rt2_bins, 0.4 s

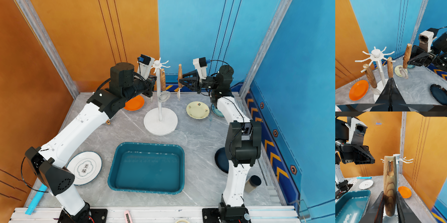R 485 -122 364, 14 99 5, 99 -14 -2, 23. L 435 -4 409, 79 -55 -27, -57 -82 1, 0. Camera -124 -54 868, 64 0 -77, -1 -100 0

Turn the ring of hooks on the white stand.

0 128 128 128 128 128 128 205 128 128 128 128 128 128 255
